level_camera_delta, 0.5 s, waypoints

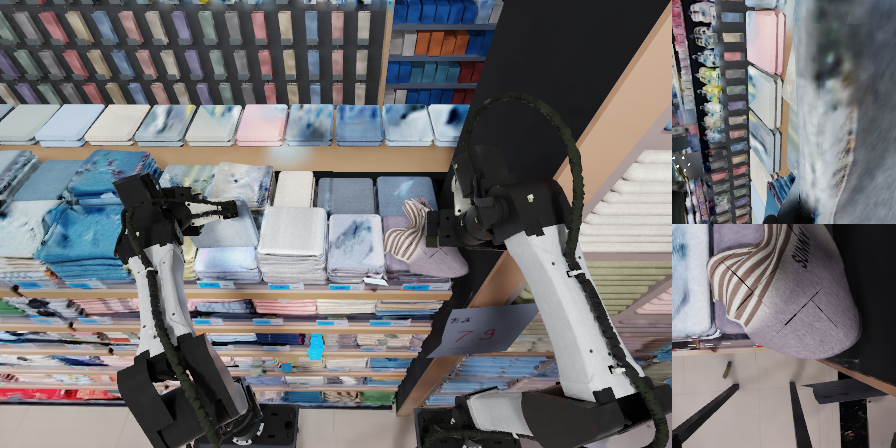R 226 521 398, 3 88 48, 100 -1 -5, 93. L -306 539 517, 5 45 89, 4 89 -45, 9. Camera 1072, 0 77 64, 100 0 0

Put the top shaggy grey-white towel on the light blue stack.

R500500500 L495500501500497500491
